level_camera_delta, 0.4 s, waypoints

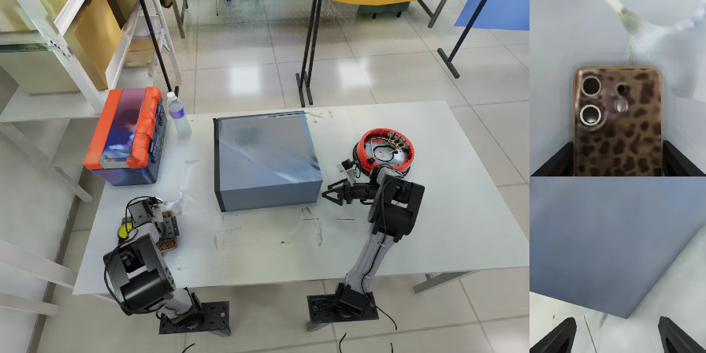R 225 885 503, -87 41 25, 46 56 68, 75. L -376 942 378, -13 90 43, 96 0 29, 74. Camera 956, -1 84 54, 100 1 0

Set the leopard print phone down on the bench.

R500501498498500501501 L501496507502502499518
